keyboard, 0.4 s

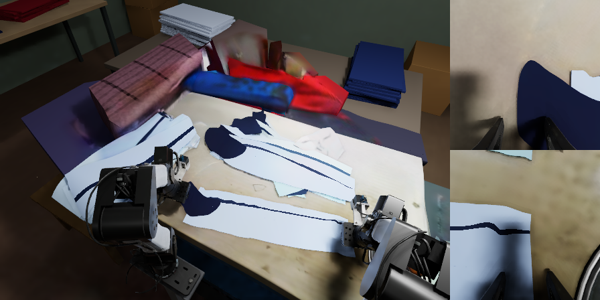R 390 760 363, 7 91 41, 98 0 -17, 45. L -158 760 523, 14 91 38, 95 -1 -33, 45. Camera 775, 0 72 70, 100 0 0

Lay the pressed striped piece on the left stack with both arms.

R> x44 L> x45
